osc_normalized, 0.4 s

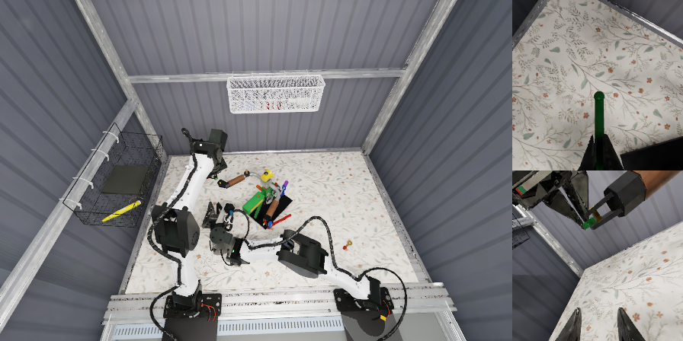R 328 238 147, 97 22 4, 20 -79 -58, 33. L 452 252 217, 44 24 -86, 51 -86 2, 7. Camera -118 74 898, 64 -1 -77, -3 -100 -1

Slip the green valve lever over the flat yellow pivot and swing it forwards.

[0.000, 0.000, 0.000, 0.000, 0.000, 0.000, 0.28, -0.006, -0.012, 0.006, -0.006, -0.019, 0.000, 1.00]
